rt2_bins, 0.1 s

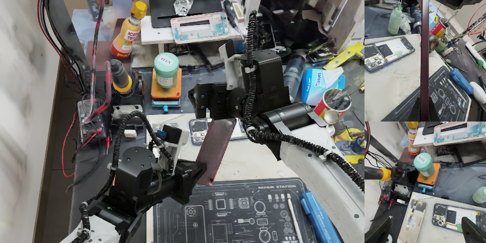R 447 -65 202, 64 42 -64, 26 -90 -34, 94. L 310 -33 125, 45 -80 -41, -58 -61 54, 8. Camera 61 17 811, 47 -2 -88, -5 -100 0

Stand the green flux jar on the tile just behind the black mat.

0 134 132 126 124 126 130 0 128 131 127 132 127 127 255
